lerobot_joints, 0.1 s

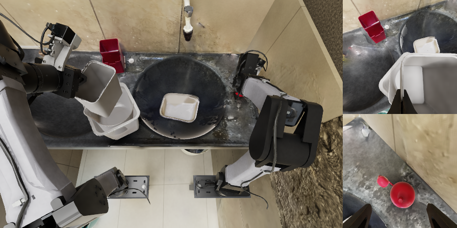R joints -10 100 60 -15 21 25, 408 -316 68, 47 -43 -78, -67 -75 1, 79. L joints 29 76 98 -86 30 44, 266 245 315, 56 -25 -79, -37 -93 2, 2. Camera -5 14 701, 40 -2 -92, -1 -100 2
{"right_j1.pos": -9.8, "right_j2.pos": 99.8, "right_j3.pos": 60.0, "right_j4.pos": -14.7, "right_j5.pos": 20.5, "right_j6.pos": 24.9, "right_grip.pos": 86, "left_j1.pos": 28.6, "left_j2.pos": 75.9, "left_j3.pos": 98.0, "left_j4.pos": -85.9, "left_j5.pos": 29.8, "left_j6.pos": 43.7, "left_grip.pos": 2}

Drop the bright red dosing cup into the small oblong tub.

{"right_j1.pos": -12.8, "right_j2.pos": 102.8, "right_j3.pos": 56.3, "right_j4.pos": -6.1, "right_j5.pos": 16.4, "right_j6.pos": 18.8, "right_grip.pos": 85, "left_j1.pos": 28.7, "left_j2.pos": 76.1, "left_j3.pos": 91.4, "left_j4.pos": -82.3, "left_j5.pos": 30.1, "left_j6.pos": 44.9, "left_grip.pos": 0}
